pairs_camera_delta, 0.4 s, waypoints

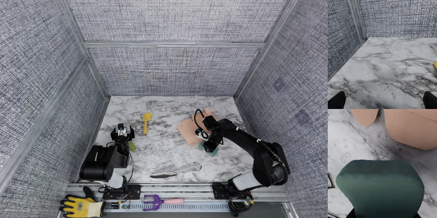R 284 242 849, 1 65 76, 69 -55 47, 50. L -272 128 899, -26 -63 73, 96 -13 23, 93. Camera 881, 0 -64 -77

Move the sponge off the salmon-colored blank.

R: position x=+133 y=-18 z=+13 rotation rx=+1.0 ry=+19.3 rz=+23.0 grip=-7 | L: position x=+0 y=+0 z=+0
